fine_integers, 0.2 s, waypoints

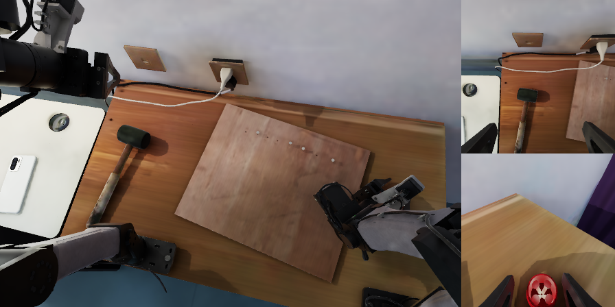R 256 -269 20, 67 -63 -38, -68 -73 0, 54. L 279 354 324, 49 0 -87, 1 -100 0, 92. Camera 46 12 738, 31 16 -94, 21 -97 -10
25607,-26935,1952,21504,-8489,14438,5386,27897,35365,32441,-30396,-225,-7930,9200

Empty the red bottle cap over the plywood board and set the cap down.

25448,-27141,1749,21485,-8353,14326,4790,27895,35366,32442,-30396,-225,-7931,9200
